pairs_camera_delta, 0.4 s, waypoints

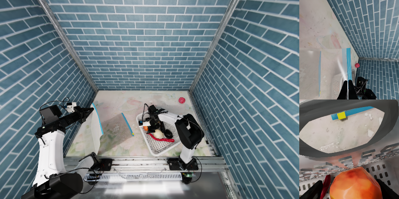R -23 248 785, -49 65 58, -21 -74 64, 81. L -392 66 613, 44 -36 82, 37 -76 -53, 3. Camera 801, 1 -64 -77

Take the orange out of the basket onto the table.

R: position x=-2 y=-4 z=+6 rotation rx=+1.0 ry=+1.4 rz=+1.3 grip=-40 | L: position x=+0 y=+0 z=+0 rotation rx=+0.0 ry=-0.1 rz=+0.0 grip=-3
